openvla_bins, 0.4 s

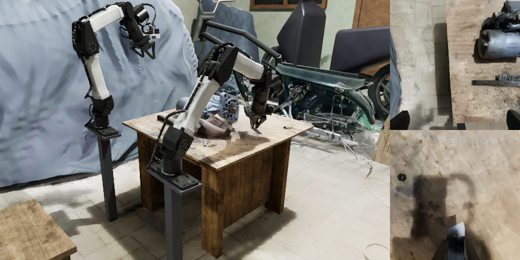R 253 -18 1380, -5 76 64, 99 -7 16, 17. L -229 -358 1565, 38 72 57, 64 24 -73, 94. Camera 509, 0 -94 -35

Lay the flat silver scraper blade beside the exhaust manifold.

128 136 131 128 127 128 0 128 128 128 128 128 128 255
